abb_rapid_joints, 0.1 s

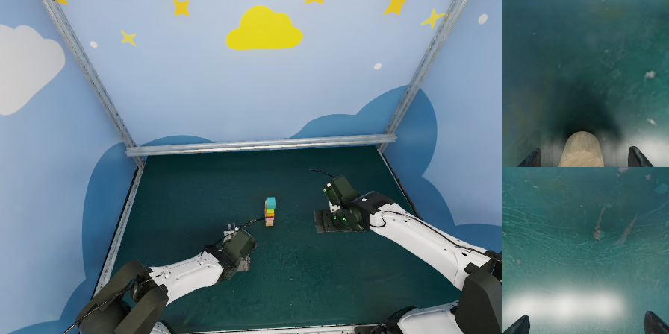R joints 25 86 61 -47 8 24, 306 -194 122, 34 -1 -94, -2 -100 0, 92. L joints -44 89 39 -19 -17 -40, 250 134 23, 44 -1 -90, -1 -100 1, 62. Camera -45 65 832, 65 -1 -76, -5 -100 -3
T_ROB_R: MoveAbsJ [25.1,85.7,61.5,-47.4,8.1,23.7], vmax, fine, tool0;
T_ROB_R: g_MoveTo 91.6;
T_ROB_L: MoveAbsJ [-44.0,89.4,38.5,-19.2,-16.8,-40.3], vmax, fine, tool0;
T_ROB_L: g_MoveTo 62.3;

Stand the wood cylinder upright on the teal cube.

T_ROB_R: g_MoveTo 92.4;
T_ROB_L: MoveAbsJ [-44.1,89.6,38.7,-19.5,-17.2,-40.3], vmax, fine, tool0;
T_ROB_L: g_MoveTo 19.9;
